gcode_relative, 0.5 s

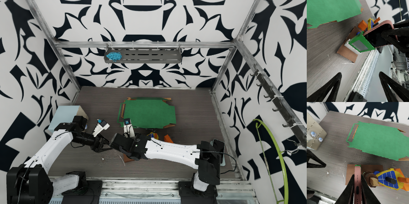R 213 52 206, 68 20 -71, 27 -96 -1, 12. L 185 171 162, 1 -79 -61, -58 -51 64, 90. Camera -114 -63 914, 62 0 -78, 1 -100 1

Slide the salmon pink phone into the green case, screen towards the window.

T1 G91 G1 X-0.5 Y0.5 Z-22.3 A0.0 B0.0 C0.0 S0.0
T2 G91 G1 X0.0 Y0.0 Z0.0 A0.0 B0.0 C0.0 S90.6
